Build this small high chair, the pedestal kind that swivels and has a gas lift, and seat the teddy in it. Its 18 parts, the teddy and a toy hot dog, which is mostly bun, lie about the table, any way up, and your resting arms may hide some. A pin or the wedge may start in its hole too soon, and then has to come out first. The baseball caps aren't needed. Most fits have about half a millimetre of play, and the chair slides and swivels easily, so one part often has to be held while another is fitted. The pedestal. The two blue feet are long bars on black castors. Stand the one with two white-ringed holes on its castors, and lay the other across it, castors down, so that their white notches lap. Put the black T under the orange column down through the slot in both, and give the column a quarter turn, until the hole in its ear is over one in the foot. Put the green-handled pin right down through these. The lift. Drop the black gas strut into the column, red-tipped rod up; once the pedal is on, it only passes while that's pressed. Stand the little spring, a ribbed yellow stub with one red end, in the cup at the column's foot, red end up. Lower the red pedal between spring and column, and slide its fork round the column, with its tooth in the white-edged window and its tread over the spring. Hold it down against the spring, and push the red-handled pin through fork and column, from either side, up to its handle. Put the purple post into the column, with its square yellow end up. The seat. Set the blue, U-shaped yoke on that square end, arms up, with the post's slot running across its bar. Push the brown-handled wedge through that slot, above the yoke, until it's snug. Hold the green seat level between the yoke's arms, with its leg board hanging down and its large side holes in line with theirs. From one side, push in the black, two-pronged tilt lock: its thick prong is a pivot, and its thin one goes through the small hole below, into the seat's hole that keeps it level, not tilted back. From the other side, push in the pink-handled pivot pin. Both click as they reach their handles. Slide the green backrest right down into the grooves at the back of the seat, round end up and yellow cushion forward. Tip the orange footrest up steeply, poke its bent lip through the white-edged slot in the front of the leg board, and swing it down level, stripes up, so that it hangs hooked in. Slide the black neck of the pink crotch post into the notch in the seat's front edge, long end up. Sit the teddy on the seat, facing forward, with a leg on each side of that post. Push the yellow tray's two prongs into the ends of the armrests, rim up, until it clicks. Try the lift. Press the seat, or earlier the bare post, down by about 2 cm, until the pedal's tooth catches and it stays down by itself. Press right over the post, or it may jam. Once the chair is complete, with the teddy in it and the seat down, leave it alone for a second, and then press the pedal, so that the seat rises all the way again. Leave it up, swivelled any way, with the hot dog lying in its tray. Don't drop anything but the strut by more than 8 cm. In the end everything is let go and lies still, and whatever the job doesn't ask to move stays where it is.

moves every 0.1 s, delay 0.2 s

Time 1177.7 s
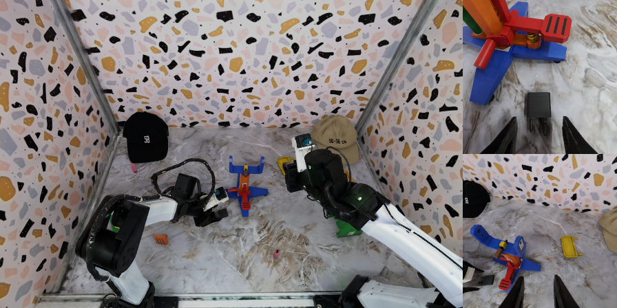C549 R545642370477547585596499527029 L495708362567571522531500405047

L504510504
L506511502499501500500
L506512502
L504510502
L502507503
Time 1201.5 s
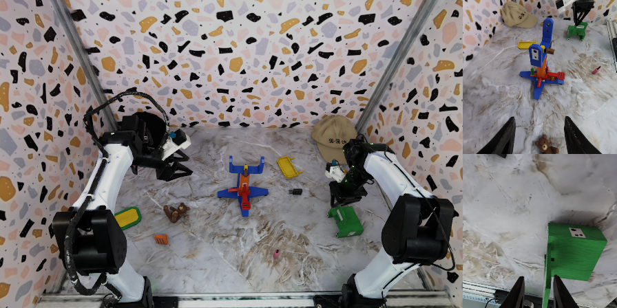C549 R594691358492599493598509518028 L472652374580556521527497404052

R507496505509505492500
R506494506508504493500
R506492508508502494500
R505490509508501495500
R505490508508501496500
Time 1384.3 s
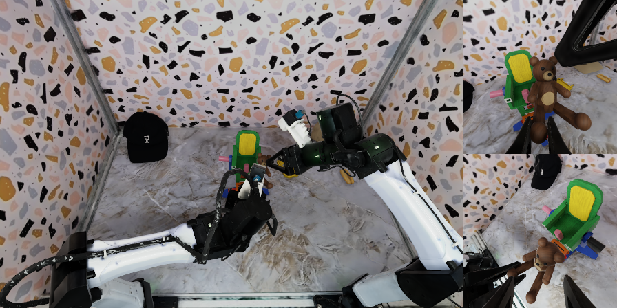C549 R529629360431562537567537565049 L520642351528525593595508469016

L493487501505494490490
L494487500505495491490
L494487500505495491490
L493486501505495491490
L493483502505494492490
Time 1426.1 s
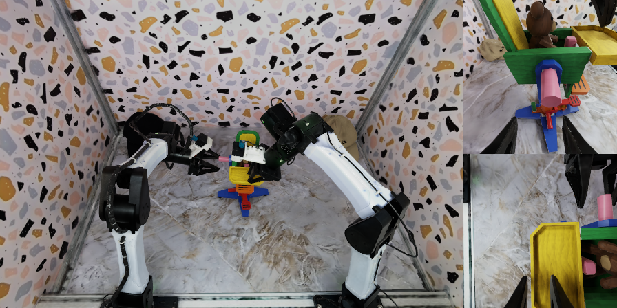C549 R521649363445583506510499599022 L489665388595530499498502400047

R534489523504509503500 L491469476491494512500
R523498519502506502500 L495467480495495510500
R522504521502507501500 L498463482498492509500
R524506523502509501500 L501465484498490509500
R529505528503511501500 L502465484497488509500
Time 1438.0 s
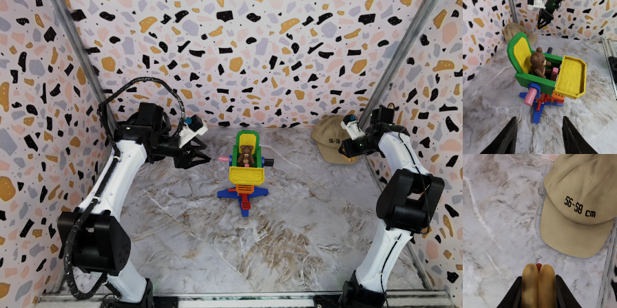C549 R609678416482583552594499535031 L486641377585549522527497404047

R443450482505482503490
R449456481505484503490
R455462481505485503490
R469469484504490502490
R468468484505489502490
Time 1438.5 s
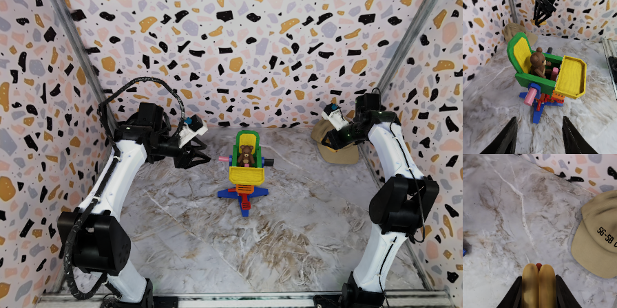C549 R588664412469581549584500554031 L486641377585549522527497404047

R465467483506488503490
R458463481506486503490
R466466484506489503490
R466466483507488503490
R465469480506488503490
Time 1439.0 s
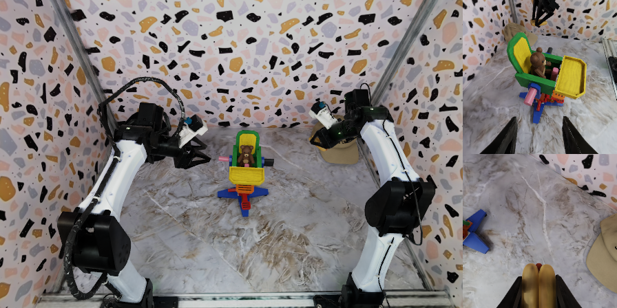C549 R573658409460580546575500566031 L486641377585549522527497404047

R459468477506486503490
R467470480506488503490
R467469479506488504490
R467470477506487504490
R461468474506486504490
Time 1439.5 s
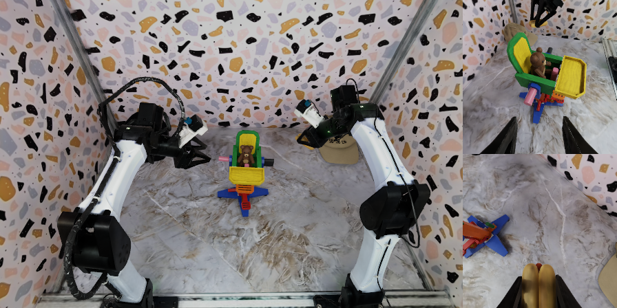C549 R561654404453578541566500575031 L486641377585549522527497404047

R468471477506488504490
R467471475506487504490
R467472473506487505490
R463471471506485505490
R471473475505488504490
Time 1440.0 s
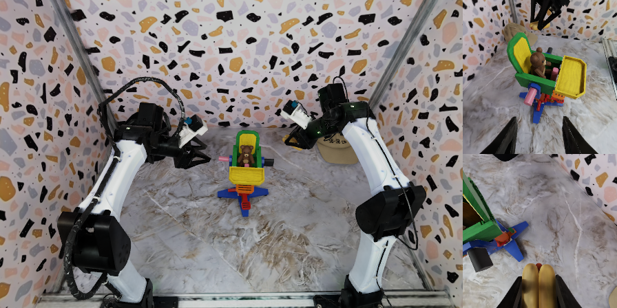C549 R548650398445576535554499584031 L486641377585549522527497404047

R469474473505487504490
R469475471505487505490
R464478467504485505490
R472478472504488504490
R472478470504487504490
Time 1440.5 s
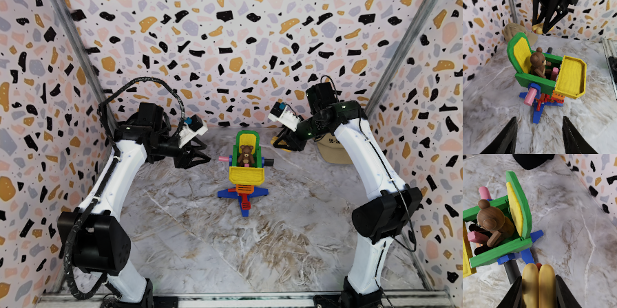C549 R536646392439574529541499591031 L486641377585549522527497404047

R472478468504487505490
R467479464503485505490
R475481469503488505490
R475483467502487504490
R477485468502487504490
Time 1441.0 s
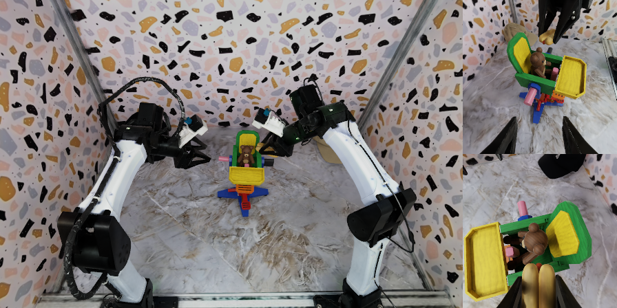C549 R523645382434573519526499596031 L486641377585549522527497404047

R476486467502487504490
R477486469502488504490
R485486476502491504490
R491491480501493503490
R494494483500494502490
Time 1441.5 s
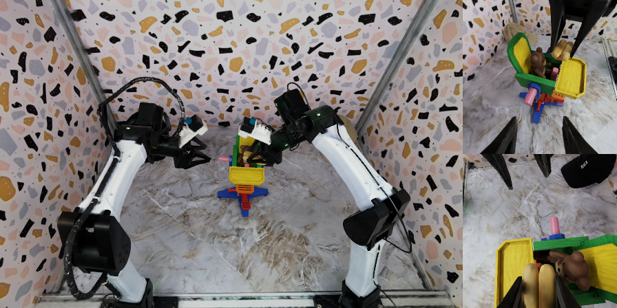C549 R514644374432572510513499599031 L486641377585549522527497404047

R494497482499495501490
R494498482498495501490
R494500483498495501490
R495501484498495500490
R495503485497496500490
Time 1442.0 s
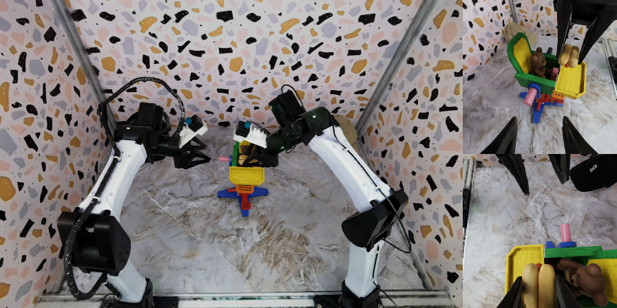C549 R511645371432573507509500600031 L486641377585549522527497404047

R495504485497496500490
R496504487497496500490
R498503489497497500490
R499501491498497501490
R499501492498498501490
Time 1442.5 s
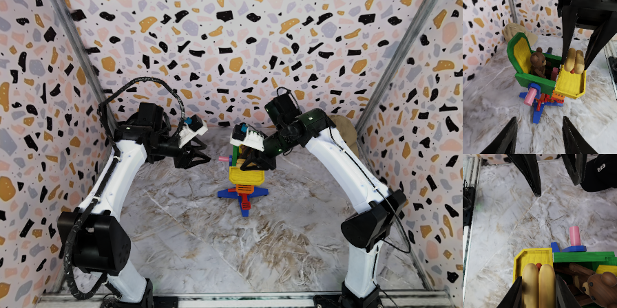C549 R510646369432573504507501600031 L486641377585549522527497404047

R499501492
R499501492
R499499493
R499496495
R500494496
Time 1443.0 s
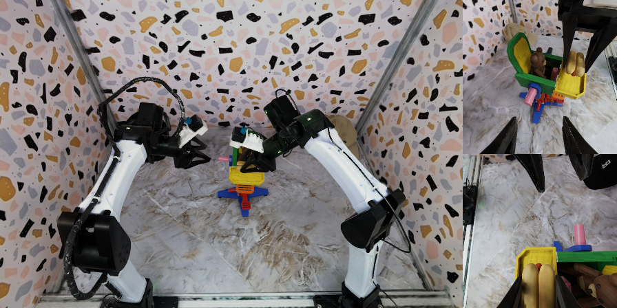C549 R510648367432574501506504600031 L486641377585549522527497404047

R501494498
R501494498
R501495499
R500497501
hold
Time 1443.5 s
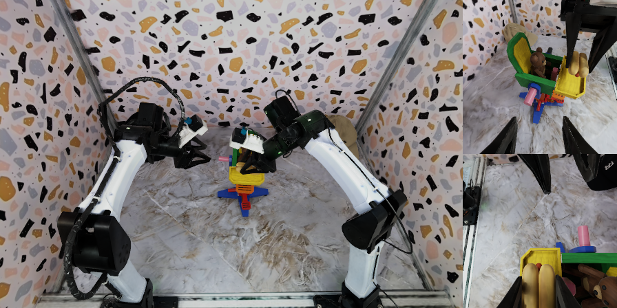C549 R510646366432573501505503600031 L486641377585549522527497404047

R499501502
R499500502
R499500502
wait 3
R499504502502500500490
R498507502503500501490
R498512502503500501490
R499511500503500501490
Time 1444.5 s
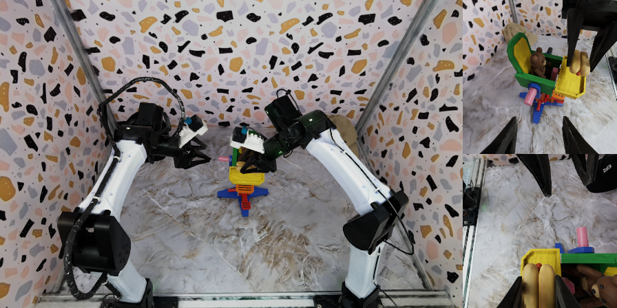C549 R510647367431572502505502600031 L486641377585549522527497404047

R500505501504500502490
R500501501504500502490
R501500500
R501501499
R502502499
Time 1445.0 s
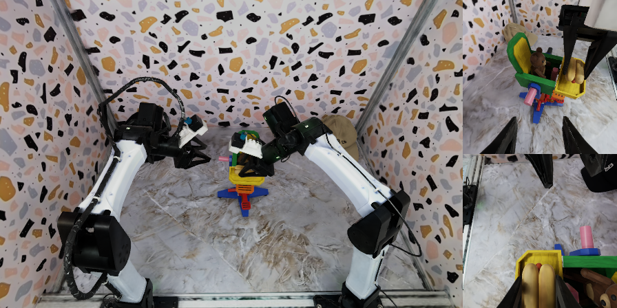C549 R509651367430571503504500600031 L486641377585549522527497404047

R502502499
R502503498
R503503498
R503503497
R503501498
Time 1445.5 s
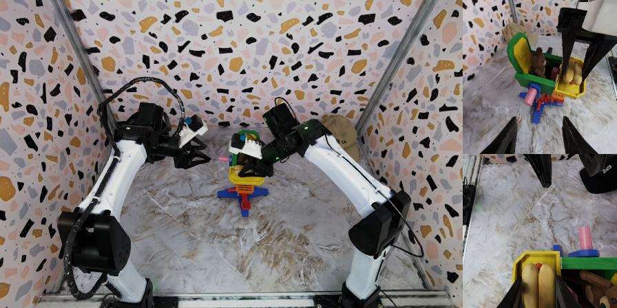C549 R509652367430571503504500600031 L486641377585549522527497404047

R503500498
R503499498
R503500497
R503499497
R502499498
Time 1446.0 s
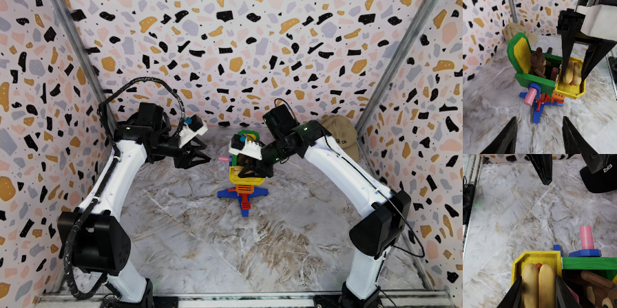C549 R509653367430571503504499600031 L486641377585549522527497404047

hold
hold
R501502500
hold
hold
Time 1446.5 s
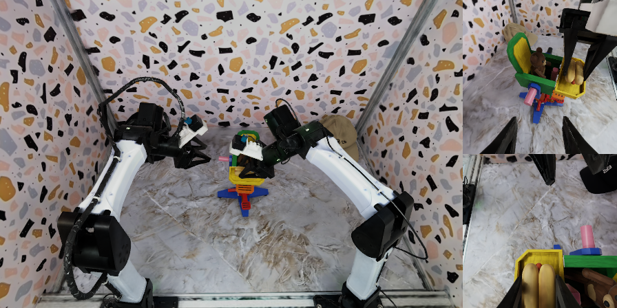C549 R509652366430571504504499600031 L486641377585549522527497404047

hold
hold
R500500501500500499523
R501500501500500499523
R500500501500500499515
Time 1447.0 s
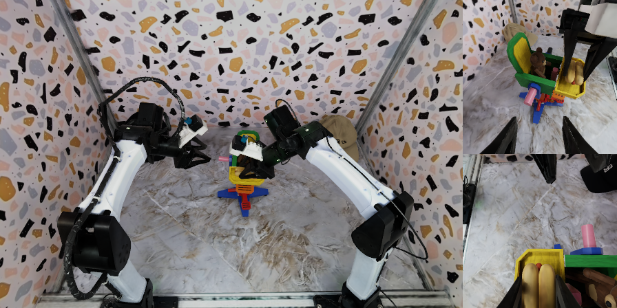C549 R509652366430571504504499600038 L486641377585549522527497404047

hold
hold
hold
R503499501
R506499501
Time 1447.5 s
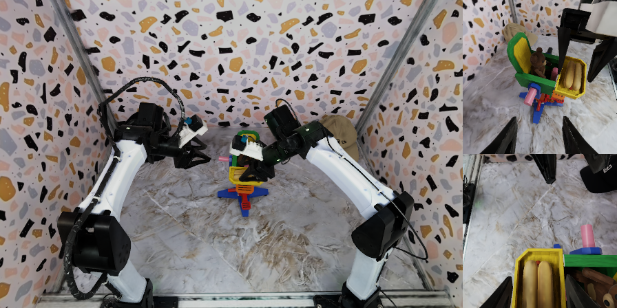C549 R509652366430571504504498600053 L486641377585549522527497404047

R508498501
R508497500
R509493501
R510490501499501499500
R504486488501498498500
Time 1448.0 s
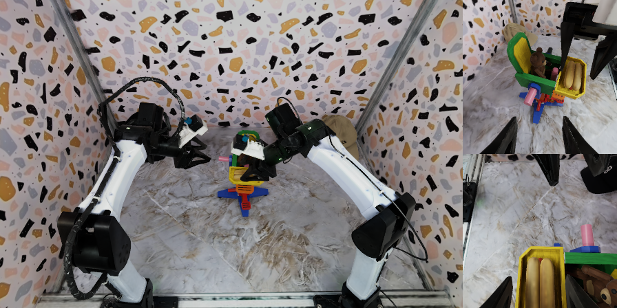C549 R511650366431572504503498600053 L486641377585549522527497404047

R498487474502496496500
R496489465502494495500
R493494458506493496500
R493499457510493497500
R494507461511494497500
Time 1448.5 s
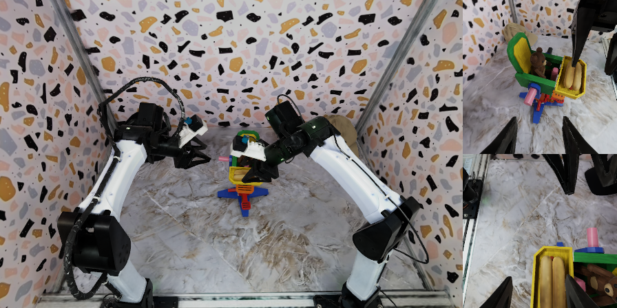C549 R509645355433574502496494600053 L486641377585549522527497404047

R491520472514496499500
R489530483516499501500
R489536488517500502500
R488534501520503506460
R487532511522506510460
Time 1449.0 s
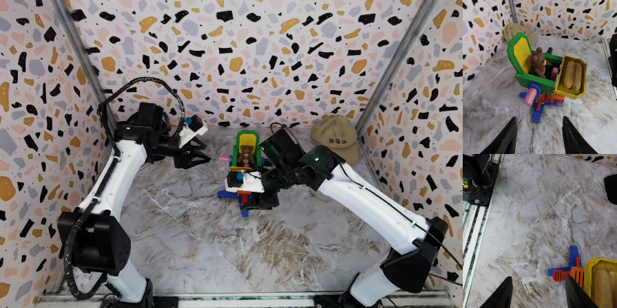C549 R508655340437578505486482597053 L486641377585549522527497404047

R488529518521508511466
R490524527521510513486
R491520535521512515500
R494514535519511515500
R497511538519513515500
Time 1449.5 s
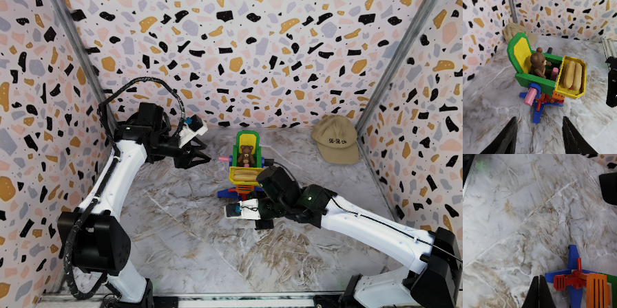C549 R508673341435572524492462592000 L486641377585549522527497404047

R500508542519514516500
R503505540517514515500
R507505542516514515500
R508505542516514514500
R510510540514514512500
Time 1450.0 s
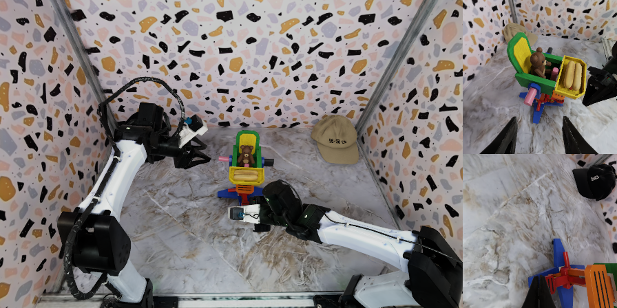C549 R510682354432557546509444582000 L486641377585549522527497404047

R507506530510511510500
R504504524509508509500
R504504520507506508500
R505510516505506506500
R506513513503505505500
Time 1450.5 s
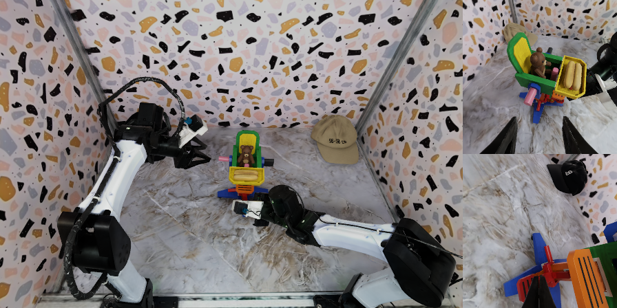C549 R512686362433547557520437575000 L486641377585549522527497404047

R506511511503505504500
R506509510503504504500
R506508509502504504500
R506509509502504504500
R506510508502504503500
